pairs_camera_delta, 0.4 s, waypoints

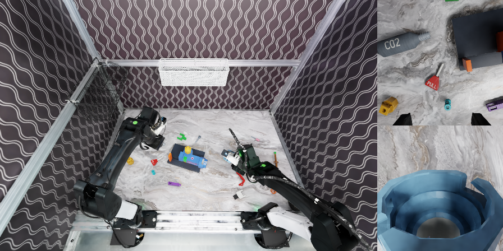R 256 187 848, -9 2 100, 50 -86 6, 38. L -163 84 778, 8 32 94, 89 40 -22, 53. Camera 890, 0 -62 -79

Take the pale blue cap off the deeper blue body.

R: position x=-7 y=-54 z=+28 rotation rx=+6.2 ry=-24.1 rz=+6.4 grip=-38 | L: position x=+0 y=+0 z=+0 rotation rx=+0.1 ry=+0.1 rz=+0.0 grip=+1
